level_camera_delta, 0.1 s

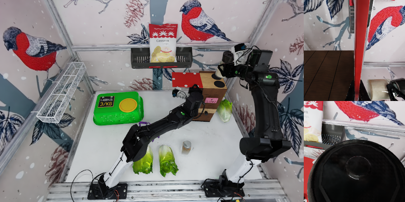R 380 439 620, -22 38 90, 97 0 23, 62. L 239 546 579, 28 -1 96, 0 -100 -1, 5. Camera 884, -1 75 66, 100 1 0

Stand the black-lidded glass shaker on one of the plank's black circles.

R503485537516504500458 L500500500500500500495
